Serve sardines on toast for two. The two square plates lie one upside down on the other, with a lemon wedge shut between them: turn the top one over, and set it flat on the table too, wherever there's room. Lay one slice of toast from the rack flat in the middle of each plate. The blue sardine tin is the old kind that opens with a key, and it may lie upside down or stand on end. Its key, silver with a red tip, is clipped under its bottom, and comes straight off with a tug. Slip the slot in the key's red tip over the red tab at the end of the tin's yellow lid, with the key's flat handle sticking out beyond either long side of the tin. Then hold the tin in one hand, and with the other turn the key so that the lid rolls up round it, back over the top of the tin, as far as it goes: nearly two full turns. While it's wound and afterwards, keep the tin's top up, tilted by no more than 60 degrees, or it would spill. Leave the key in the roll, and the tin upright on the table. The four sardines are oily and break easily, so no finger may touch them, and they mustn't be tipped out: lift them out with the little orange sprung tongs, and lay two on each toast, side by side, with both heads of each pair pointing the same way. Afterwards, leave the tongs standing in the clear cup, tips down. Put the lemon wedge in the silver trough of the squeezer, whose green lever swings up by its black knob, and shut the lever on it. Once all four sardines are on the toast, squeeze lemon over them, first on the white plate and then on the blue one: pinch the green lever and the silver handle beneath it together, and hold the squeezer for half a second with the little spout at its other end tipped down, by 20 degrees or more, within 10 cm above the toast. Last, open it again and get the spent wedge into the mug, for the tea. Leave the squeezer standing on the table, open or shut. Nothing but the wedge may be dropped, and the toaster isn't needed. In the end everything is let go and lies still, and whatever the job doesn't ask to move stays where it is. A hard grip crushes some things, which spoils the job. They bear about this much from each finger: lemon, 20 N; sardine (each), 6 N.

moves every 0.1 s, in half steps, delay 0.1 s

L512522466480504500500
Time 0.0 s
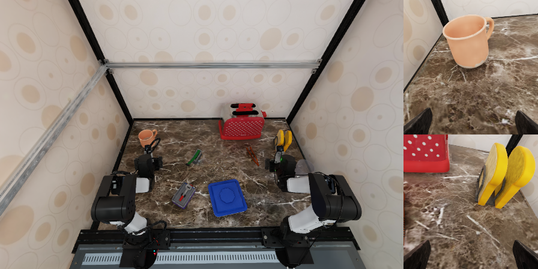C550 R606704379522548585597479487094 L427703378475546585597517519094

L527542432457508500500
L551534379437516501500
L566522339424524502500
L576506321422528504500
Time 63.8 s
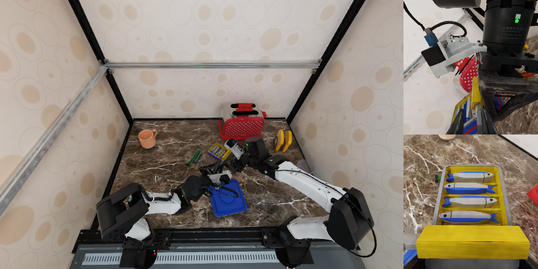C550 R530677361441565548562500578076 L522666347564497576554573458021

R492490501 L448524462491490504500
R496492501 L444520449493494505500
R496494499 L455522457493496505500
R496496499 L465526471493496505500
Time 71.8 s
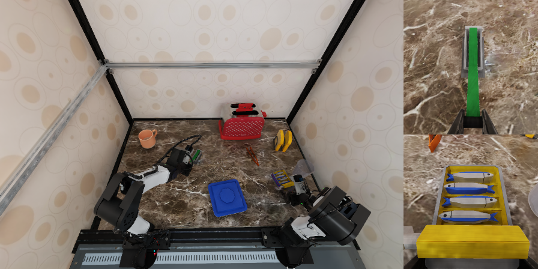C550 R613718340478563574596501528076 L482706367530577557588500453020

R500500500500500500510 L501478496491500504490
R483492472494500513507 L508448510491500504504
R465486445487500528500 L514424523493500503500
R458454421488500530500 L521414539
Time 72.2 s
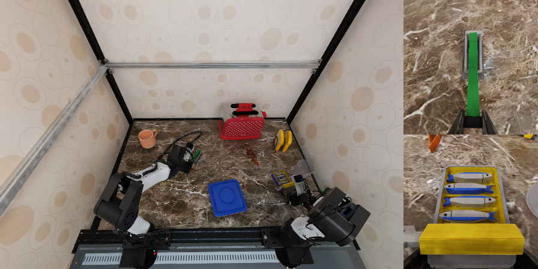C550 R613716337479563574597503526086 L484698371529577556588500453020

R452424410493496529500 L525420543493500503490
R452390430507488495500 L528442548491500504504
R450372452518480469500 L531462551489500506500
R444364516532474437487 L536474557489500506500
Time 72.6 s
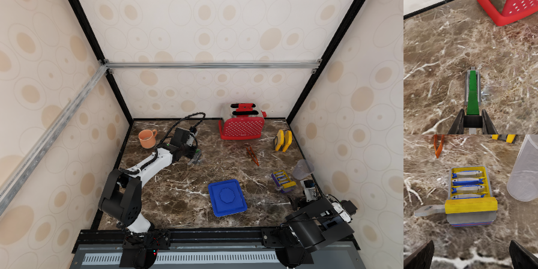C550 R614701328486562578597492524086 L490683383531575559589500454020

R453364567539474420487 L541478566489500506490
R449366600547480423484 L542490571491500504490
R468374608550498436490 L545498573491500504504
R482384609552510449486 L545510575493500503500
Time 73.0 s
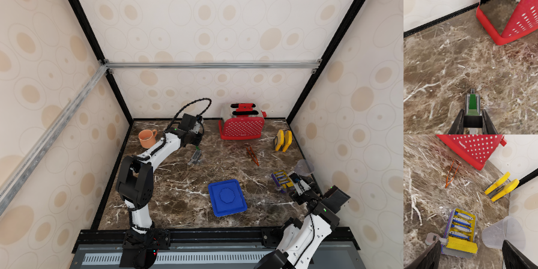C550 R600680339489544589572442538065 L497678397530576558589500454020

R490374610558512448491 L549518578
R490364612563510443487 L543526567
R483360613566504439491 L538528558498500502490
R478354610572502432486 L528522536498500502504
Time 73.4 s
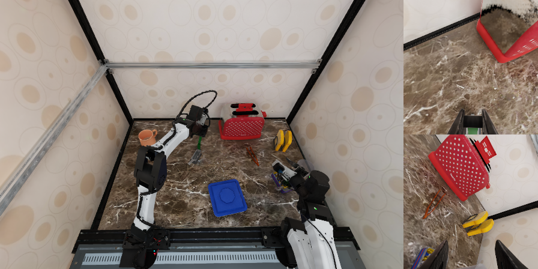C550 R590667355487525596550418528049 L504681411530576557589500454020

R470336606581496425490 L522516522
R474368597583496426488 L515508509
R475412589582498430493 L510504502
R491492557558504450500 L507504497498502500490
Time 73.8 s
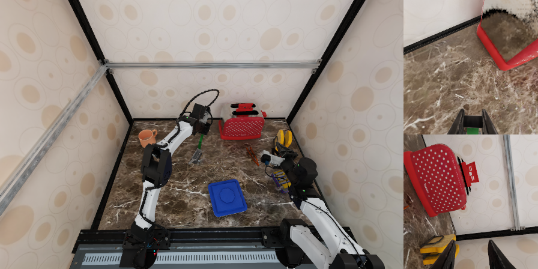C550 R583659371482505598517402508035 L506683415530576557589500454020

R503554527534506470500 L507506495
R511554504519508485500 L507506497500502500504
R509540504512508492500 L505506497
R508504503513508496500 L505506497
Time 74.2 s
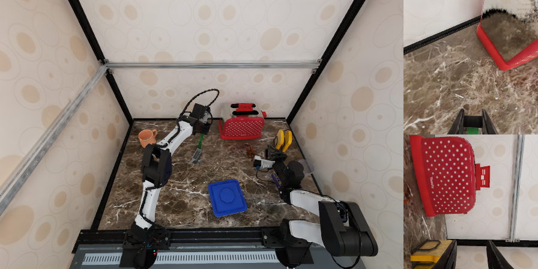C550 R582675374481505598504400506035 L506683415530576557589500454020

R509488504513508498500 L505506497
R512480502510508500500 L505506497
R511486504508508499500 L503506496
R509492504506508501500 L503504496498500502490
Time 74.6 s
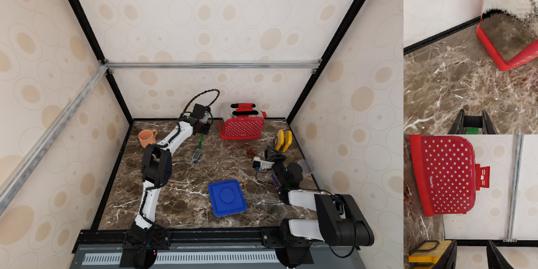C550 R582675375481502598503400503035 L506683415530576558589500454020

R508492503506508501500 L501504496
R509496504504508501500 L501504496498500502504
R508500501 L499502496
L499502496
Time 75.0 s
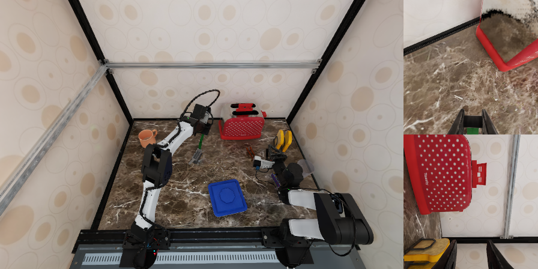C550 R583673375484499599503400500035 L507683415530576558589500454020

R500504500 L499502496
R498504500 L498502498
R496504499 L498502498
L498502498
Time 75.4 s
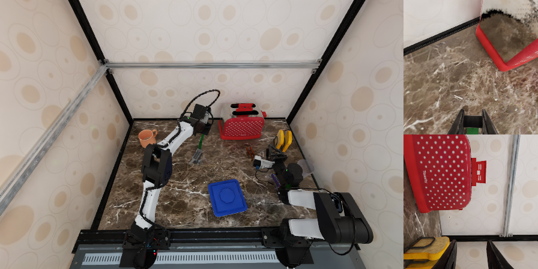C550 R584673375485499599503400500035 L507683415529576558589501454020

L498502498
hold
hold
L498504500498500500520
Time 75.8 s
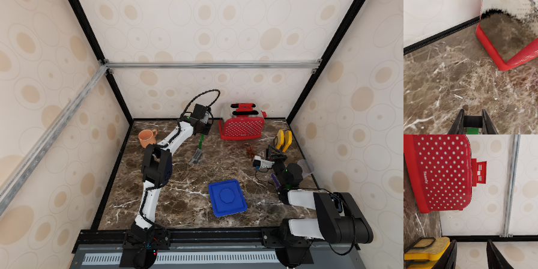C550 R583674375485499599503400500035 L507683414529576558589501454020

L498502500498500500520
L500502502500500500513
L501496506
L503494507
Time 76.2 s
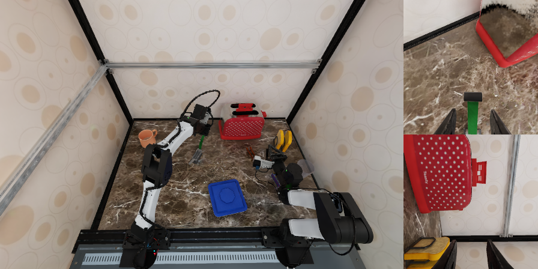C550 R583674375485499599503400500035 L506684413529578556589501454039

L503494507
L496482491502500498500
L486470475500500500500
L486474422489488504507
L487476370480478509507
L500476325472468509512
